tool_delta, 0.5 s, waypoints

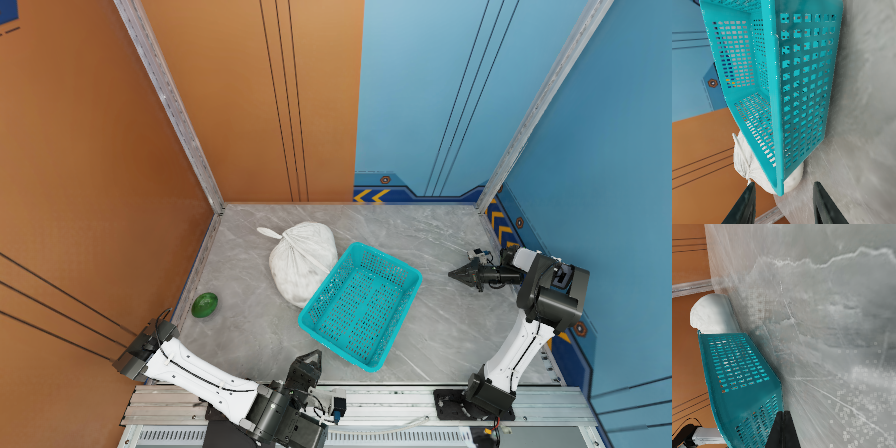R 395 822 481, -81 50 31, 41 86 -31, 0. L -51 749 192, 38 51 77, -28 86 -42, 40. Camera 880, 0 76 65, 100 0 0

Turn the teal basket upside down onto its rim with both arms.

R500499500500500500500 L500495557500502499498
